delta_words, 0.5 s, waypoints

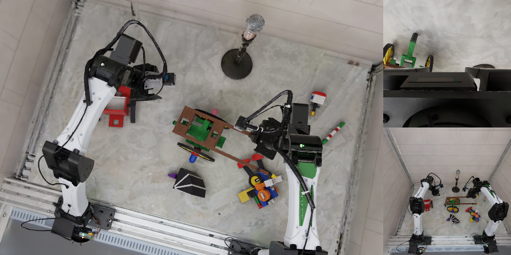R 185 936 100, -39 90 21, -44 2 -90, 10. L -103 967 252, 54 84 -4, 5 1 100, 54. Camera 1139, 0 99 13, 100 0 0

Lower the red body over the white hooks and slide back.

R left 1 down 3 near 6 tipnear 1 ccw 1 tipleft 1 close 10 L right 0 tipaway 0 open 1
